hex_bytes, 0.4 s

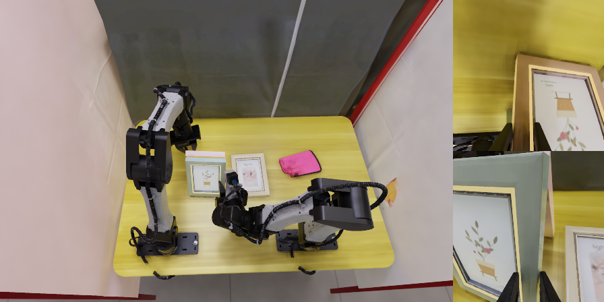R -3 856 346, -32 33 89, 95 13 29, 20. L -119 846 460, 17 95 -25, 97 -12 20, 21. Camera 944, 1 88 48, 100 -1 0

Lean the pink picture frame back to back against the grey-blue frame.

7C281583D7BB7F47B8FFF8127F18508167B97EBFFF
